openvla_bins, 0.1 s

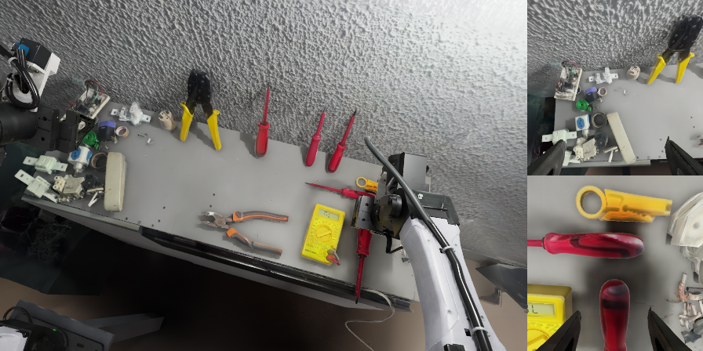R 237 98 714, 4 19 98, 97 23 -8, 60. L -342 -103 554, 15 -27 95, 95 31 -6, 88. Camera 750, 0 -36 -93

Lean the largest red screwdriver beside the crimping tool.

128 129 130 128 128 128 164 128 128 128 128 128 128 248
